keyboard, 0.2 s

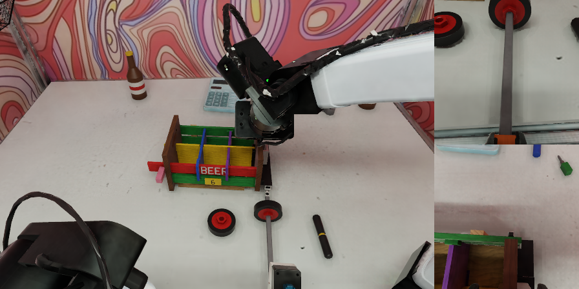R 76 371 452, 2 74 67, 100 2 -5, 39. L 71 463 152, 7 49 87, 100 1 -9, 14. Camera 495, -2 68 74, 100 3 0

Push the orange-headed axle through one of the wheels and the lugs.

R> f3 w3 L> x14
